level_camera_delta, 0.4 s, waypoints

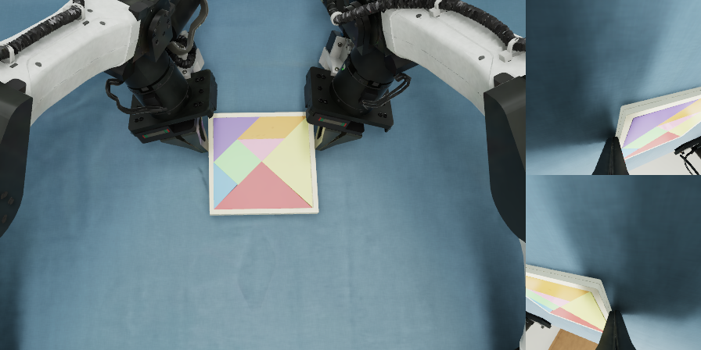R 80 838 305, -33 89 -30, 94 32 -10, 0. L -70 839 302, 36 89 -28, 93 -35 11, 0. Camera 853, 1 96 30, 100 -1 0

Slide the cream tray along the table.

R500497504502502501500 L496498497499500504500
